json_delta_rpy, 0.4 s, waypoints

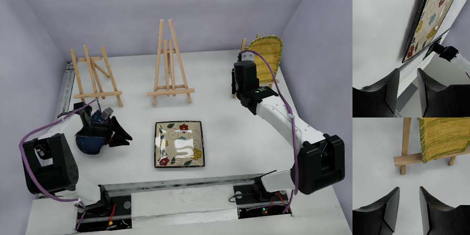R 404 -280 182, 80 -29 -53, -21 -96 21, 30. L 242 209 79, 10 -78 -62, 27 -58 77, 28. Camera -95 26 884, 47 -3 -88, -8 -100 -1

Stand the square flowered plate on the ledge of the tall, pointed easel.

{"right": {"position": {"x": -79.6, "y": 66.1, "z": -66.1}, "rotation": {"roll": 27.6, "pitch": 15.1, "yaw": 21.5}, "grip": 0.32}, "left": {"position": {"x": 0.5, "y": -72.7, "z": -18.3}, "rotation": {"roll": -14.4, "pitch": -11.2, "yaw": -15.4}, "grip": 0.28}}
